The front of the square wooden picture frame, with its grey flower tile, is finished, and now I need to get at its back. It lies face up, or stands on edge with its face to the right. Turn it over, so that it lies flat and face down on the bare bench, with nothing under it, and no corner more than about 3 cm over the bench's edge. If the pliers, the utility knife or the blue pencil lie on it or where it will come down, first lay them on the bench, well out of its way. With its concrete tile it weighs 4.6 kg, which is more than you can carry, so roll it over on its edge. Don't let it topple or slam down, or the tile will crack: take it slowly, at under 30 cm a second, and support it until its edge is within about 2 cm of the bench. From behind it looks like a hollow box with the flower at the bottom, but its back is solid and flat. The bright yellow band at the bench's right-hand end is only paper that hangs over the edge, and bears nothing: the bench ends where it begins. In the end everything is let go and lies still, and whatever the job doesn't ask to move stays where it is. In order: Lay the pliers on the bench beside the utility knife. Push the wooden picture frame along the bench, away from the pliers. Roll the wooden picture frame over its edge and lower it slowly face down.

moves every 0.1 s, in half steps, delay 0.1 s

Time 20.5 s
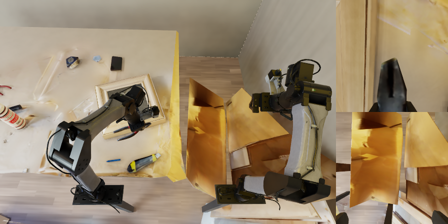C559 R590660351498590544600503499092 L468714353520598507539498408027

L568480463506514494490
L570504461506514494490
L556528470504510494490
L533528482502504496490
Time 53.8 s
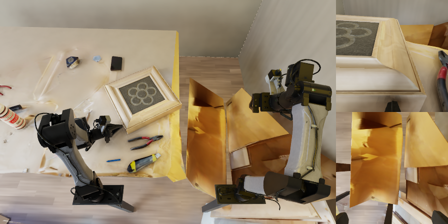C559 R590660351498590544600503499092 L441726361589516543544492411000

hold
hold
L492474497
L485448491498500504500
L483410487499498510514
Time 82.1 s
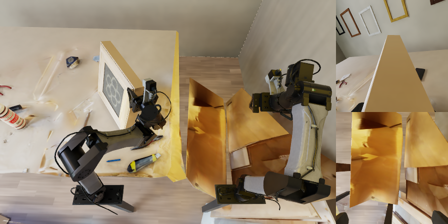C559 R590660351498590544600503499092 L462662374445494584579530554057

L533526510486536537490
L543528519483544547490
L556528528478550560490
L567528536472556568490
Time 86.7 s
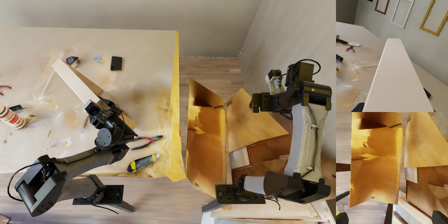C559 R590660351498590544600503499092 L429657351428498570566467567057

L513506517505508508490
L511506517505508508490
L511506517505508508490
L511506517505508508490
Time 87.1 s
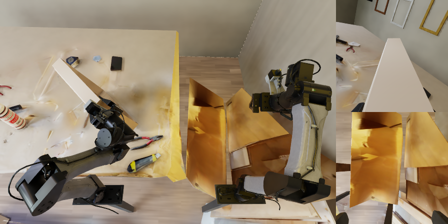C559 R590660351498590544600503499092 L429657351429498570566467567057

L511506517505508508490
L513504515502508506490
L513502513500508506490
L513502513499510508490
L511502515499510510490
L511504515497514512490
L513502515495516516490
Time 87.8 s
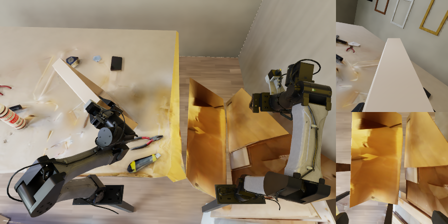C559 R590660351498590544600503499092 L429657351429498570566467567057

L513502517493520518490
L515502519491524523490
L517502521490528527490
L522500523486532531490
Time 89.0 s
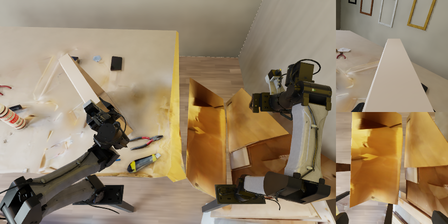C559 R590660351498590544600503499092 L429657351440495580578478558057

L526504522484538535490
L523506520486536533490
L521508519488532529490
L519508515490530527490
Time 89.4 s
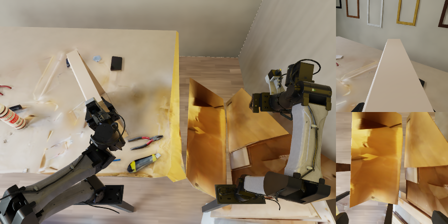C559 R590660351498590544600503499092 L430656352449494586586490550057

L517510513492528525490
L517510513493526522490
L515510511495522518490
L515510511495520516490
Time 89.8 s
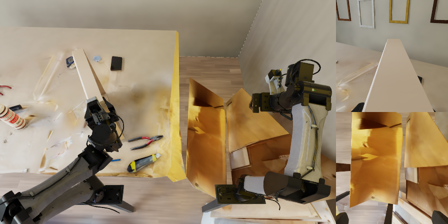C559 R590660351498590544600503499092 L431656353455494589589497545057

L513510511497516512490
L511510509499514510490
L509510509499514510490
L509508509501512508490
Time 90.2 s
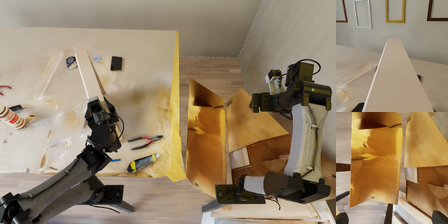C559 R590660351498590544600503499092 L431656353458494590591500542057

L509508509501512508490
L511508509499512508490
L511508509499512508490
L511510509499512508490
L511508509501512508490
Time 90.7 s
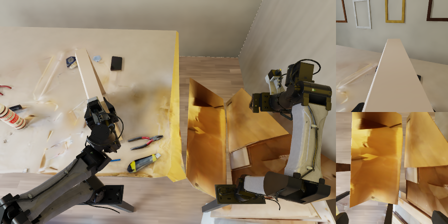C559 R590660351498590544600503499092 L431656353458494591591500542057

L511510509501512508490
L511508511499510508490
L513508511499510508490
L513508511499510508490
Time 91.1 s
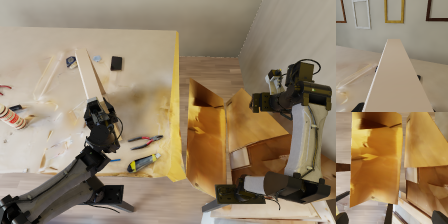C559 R590660351498590544600503499092 L431656353459494591591500541057

L513508511499510508490
L515510509501510508490
L515512509501510508490
L516514507501510508490
L518516505503510510490
L520520503503510510490
L522522501503510510490
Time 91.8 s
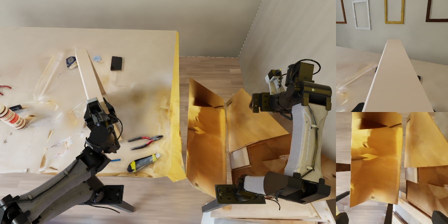C559 R590660351498590544600503499092 L431656353459493591591500541057

L522520503501510510490
L522520503501510510490
L522520505501510510490
L522520505501510510490
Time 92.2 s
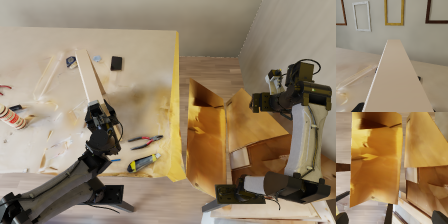C559 R590660351498590544600503499092 L431657351459491591591500541057

L520520507499510512490
L521524509497508512490
L519528511493508515490
L519532513491508517490
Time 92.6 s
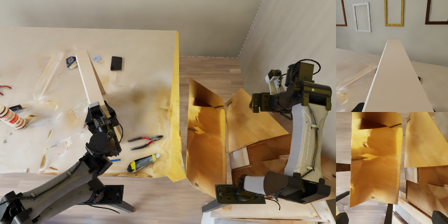C559 R590660351498590544600503499092 L432658351459490591591500541057

L517540513487506519490
L517548513485506521490
L517548513485506521490
L517554513482506523490
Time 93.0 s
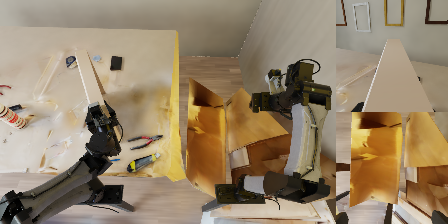C559 R590660351498590544600503499092 L432658351459490591591500541057

L515558515480504525490
L515562515478504528490
L515568515476504530490
L515574515474504530490
L513576515474502532490
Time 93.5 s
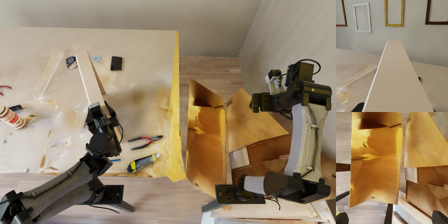C559 R590660351498590544600503499092 L432658350459490591591500541057

L513576515472502532490
L513576515472502532490
L513576515472504532490
L513576515472504532490
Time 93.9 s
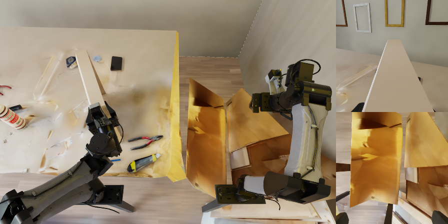C559 R590660351498590544600503499092 L432658350459490590591500542057

L513576515472504532490
L513576515472504532490
L513576515472504532490
L513576515472504532490
L513576515472504532490
L513576515472504532490
L513576515472504532490
L513576515472504532490
L513576515472504532490
L513576515472504532490
L513576515472504532490
L513576515472504532490
L513576515472504532490
L513576515472504532490
L513576515472504532490
L513576515472504532490
L513576515472504532490
L513576515472504532490
L500500500500500500490
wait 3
L502502502500500502509
hold
hold
L502506504
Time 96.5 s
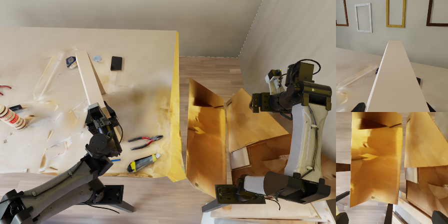C559 R590660351498590544600503499092 L432658350458489590591498542057

L504508506496502506500
L504508506496502506500
L504508506496502506500
L504508506496502506500
L504508506496502506500
L504508506496502506500
L504508506496502506500
L504508506496502506500
L504508506496502506500
L504508506496502506500
L504508506496502506500
L504508506496502506500
L504508506496502506500
L504508506496502506500
L504508506496502506500
L504508506496502506500
L504508506496502506500
L504508506496502506500
L504508506496502506500
L504508506496502506500
L504508506496502506500
L504508506496502506500
L504508506496502506500
L504508506496502506500
L504508506496502506500
L504508506496502506500
L504508506496502506500
L504508506496502506500
L504508506496502506500
L504508506496502506500
L504508506496502506500
L504508506496502506500
L504508504496502504500
L504508504496502504531
L504508504496502504531
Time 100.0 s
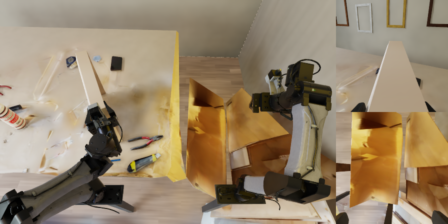C559 R590660351498590544600503499092 L431656350457488590590494542064

L511532507485502515517
L525576516468504530500
L527584520464504534500
L523582518464502534500
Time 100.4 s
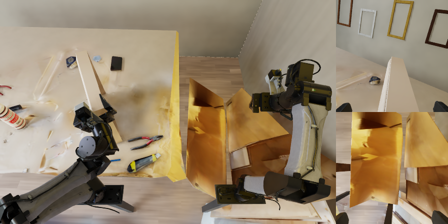C559 R590660351498590544600503499092 L428648348455482587589479541088

L519554517464502530500
L515518515466502524500
L511490513467500520500
L507468512471500516500
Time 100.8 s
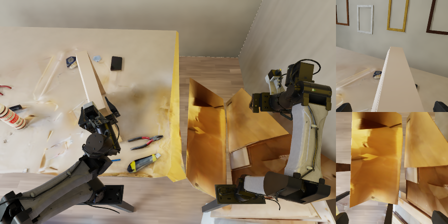C559 R590660351498590544600503499092 L431653350457487589590490542088

L501470512465498514500
L495480514459498515500
L491494519451498513500
L486512523443496514500
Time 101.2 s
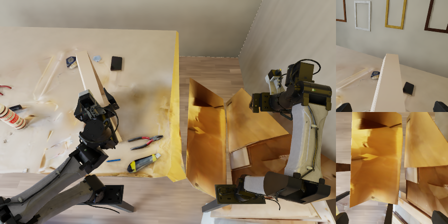C559 R590660351498590544600503499092 L432641352458493590590489541088

L486534525435496516500
L483544521431496515500
L477548514431496513500
L472548508433496511500
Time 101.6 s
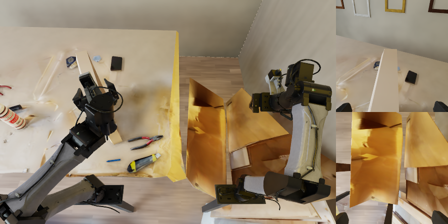C559 R590660351498590544600503499092 L432638359458512590590498543088

L468544500434494508500
L468542498436494508500
L468538496436494508500
L465536492436494508500
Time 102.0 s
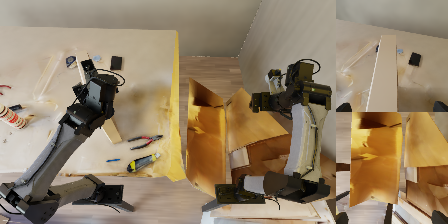C559 R590660351498590544600503499092 L431640366458533585590507542088

L465532488438494508500
L467532482442494508500
L468532474448494507500
L468528470451494509500
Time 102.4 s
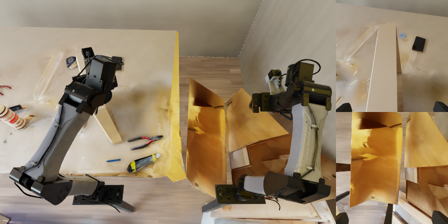C559 R590660351498590544600503499092 L430641371458550576590513541088

L468524470455494509500
L468520470459494511500
L468520468461494511500
L468518466461494511500
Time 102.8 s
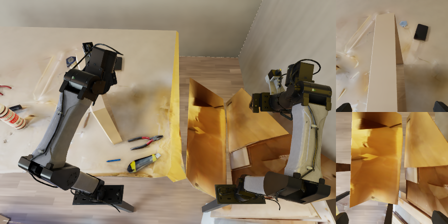C559 R590660351498590544600503499092 L429642373459560569590517539088

L470516464467494510500
L469516460473494512500
L471516458477494514500
L471510460479494513500
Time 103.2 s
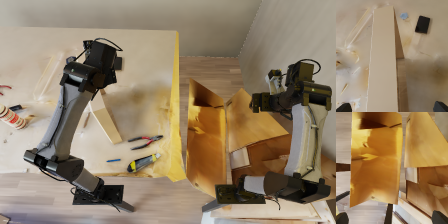C559 R590660351498590544600503499092 L429643374460565565591519538088

L471508462481494513500
L472508464483494513500
L474508468483494511500
L476508472485494511500
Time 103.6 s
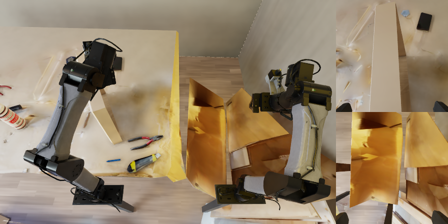C559 R590660351498590544600503499092 L428643372459566563590520538088

L480506475489496511500
L487508481491498509500
L491508487492498507500
L495506490494500502500
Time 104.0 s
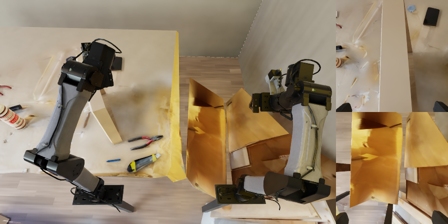C559 R590660351498590544600503499092 L426644370455567559589525538088

L498504494
hold
hold
hold
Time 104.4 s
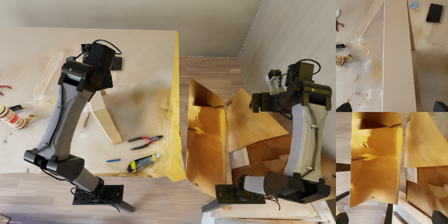C559 R590660351498590544600503499092 L425644369454568558588527538088

L492528507496498494500
L487548511493496490500
L489548513493496488500
L501536518503500488500
L510524523511502487500
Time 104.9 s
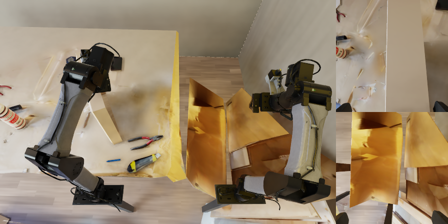C559 R590660351498590544600503499092 L421652368452572550587531540088

L510526523511504489500
L508516524513504489500
L509502521515504489500
L511496519515504491500
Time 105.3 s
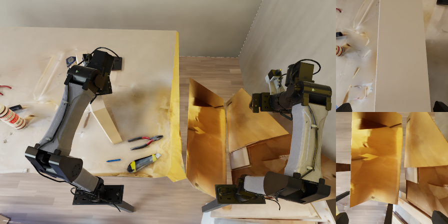C559 R590660351498590544600503499092 L421659370452573548587530540088

L511496519513506491500
L509502517512506493500
L507504518510506493500
L507504518510506493500
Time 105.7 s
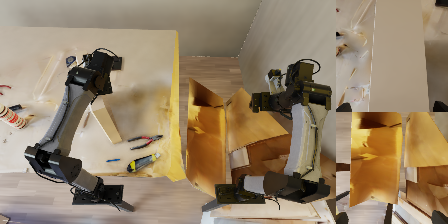C559 R590660351498590544600503499092 L421661371453573549587529541088

L509498515512506493500
L509498513510506493500
L509498513506504496500
L509500511506504496500
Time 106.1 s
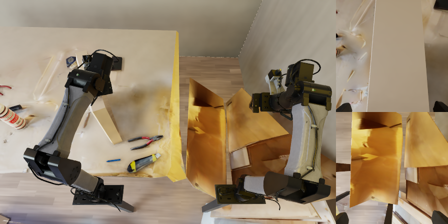C559 R590660351498590544600503499092 L421661371454572551587527541088

L509500511504504496500
L509500511504504496500
L509500509504504496500
L507500510504504498460
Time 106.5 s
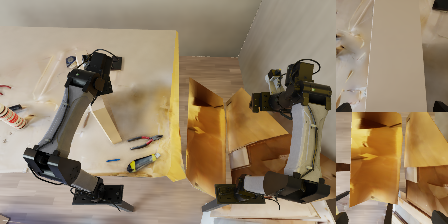C559 R590660351498590544600503499092 L421661372455572552588526541088

L504498506502504498460
L502498502500502500460
L500498500500502500460
L500498500500502500460
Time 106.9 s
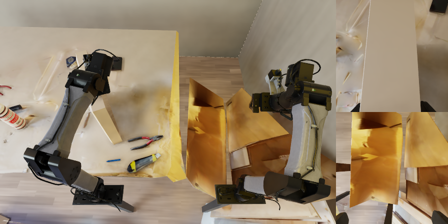C559 R590660351498590544600503499092 L421661373456572553588524541058

L500498500500502500460
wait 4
L488500495502502496490
L473500490505500490490
L461500485507500485490
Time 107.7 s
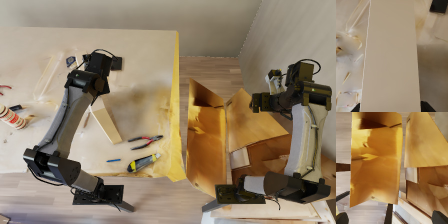C559 R590660351498590544600503499092 L420661373457572554588523541058

L459502483509500483490
L454502479509500481490
L450500477509500479490
L448502477511500479490
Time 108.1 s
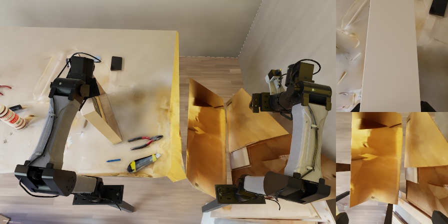C559 R590660351498590544600503499092 L414661370463574557590513542058

L448502477510500477490
L448504475511500479490
L448506477511500479490
L450508477513500479490
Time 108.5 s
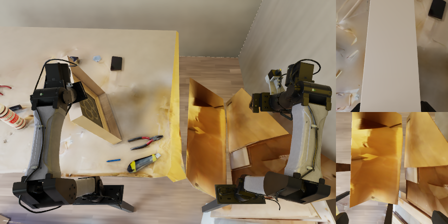C559 R590660351498590544600503499092 L403662365474575561591497542058

L450508477513500479490
L452512477513500479490
L452512479511500479490
L454514479511500479490
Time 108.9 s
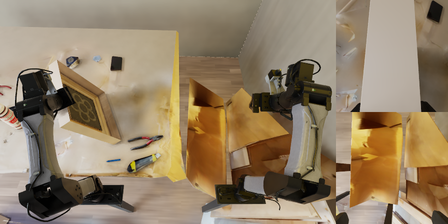C559 R590660351498590544600503499092 L393665361484574565589483542058

L456516479511500479490
L456518479513500479490
L459518481513500479490
L461520481510500477490
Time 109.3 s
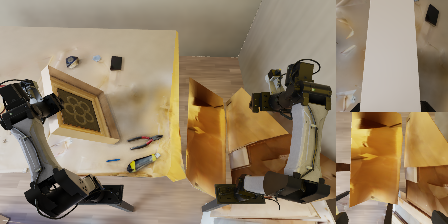C559 R590660351498590544600503499092 L384669357493571570586470540058

L461520483510500477490
L463522482510500477490
L465524484510500477490
L467526484510500477490
